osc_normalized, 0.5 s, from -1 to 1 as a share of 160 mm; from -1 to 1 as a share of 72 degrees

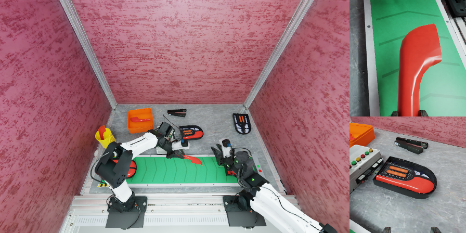R 252 -173 171, 85 43 -31, 46 -89 1, 34. L 225 11 122, -22 -75 -62, -97 18 13, 18. Camera -120 67 892, 64 -1 -77, -1 -100 1

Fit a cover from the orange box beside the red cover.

[0.000, 0.000, 0.000, 0.000, 0.000, 0.000, 0.26, 0.671, -0.144, 0.026, 0.072, -0.060, 0.105, 0.90]
